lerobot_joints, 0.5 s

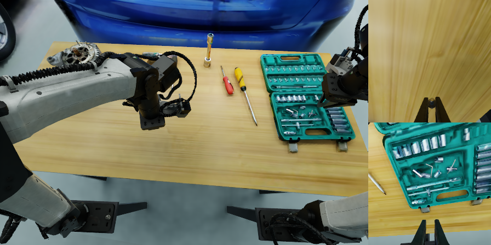R joints -14 103 88 -75 0 -4, 324 -395 140, 0 -1 -100, -18 -98 1, 12. L joints -36 109 79 -61 -1 41, 281 109 68, 1 3 -100, -97 -22 -1, 9. Camera 57 -3 575, 41 3 -91, 4 -100 -2
{"right_j1.pos": -14.4, "right_j2.pos": 103.3, "right_j3.pos": 88.5, "right_j4.pos": -74.8, "right_j5.pos": 0.4, "right_j6.pos": -4.1, "right_grip.pos": 13, "left_j1.pos": -36.3, "left_j2.pos": 109.2, "left_j3.pos": 79.0, "left_j4.pos": -60.8, "left_j5.pos": -1.5, "left_j6.pos": 40.7, "left_grip.pos": 10}

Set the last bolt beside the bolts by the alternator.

{"right_j1.pos": -15.2, "right_j2.pos": 103.7, "right_j3.pos": 88.3, "right_j4.pos": -75.1, "right_j5.pos": 0.4, "right_j6.pos": -5.4, "right_grip.pos": 12, "left_j1.pos": -21.9, "left_j2.pos": 100.6, "left_j3.pos": 71.8, "left_j4.pos": -56.3, "left_j5.pos": -2.6, "left_j6.pos": 62.2, "left_grip.pos": 6}
